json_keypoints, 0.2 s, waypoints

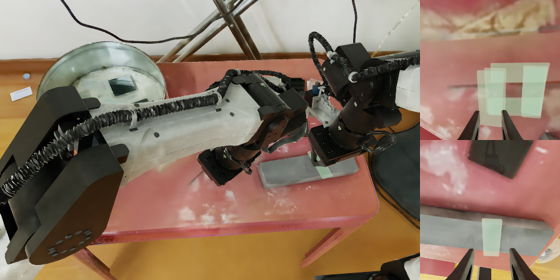R 250 -264 55, 0 0 -100, 27 -96 0, 42. L 247 -49 34, 14 18 -97, 60 -80 -6, 25. Camera 10 3 582, 48 -6 -87, -7 -100 3
{"right": {"points": [249.5, -263.3, 174.5, 241.6, -233.9, 54.5, 258.2, -293.2, 54.6]}, "left": {"points": [230.6, -70.1, 150.8, 260.6, -66.8, 32.6, 233.8, -31.3, 35.2]}}

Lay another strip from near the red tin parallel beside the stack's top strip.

{"right": {"points": [249.4, -264.0, 162.3, 240.4, -234.4, 42.2, 256.8, -294.4, 42.3]}, "left": {"points": [231.9, -69.6, 143.8, 262.3, -68.2, 26.1, 238.6, -36.9, 26.9]}}
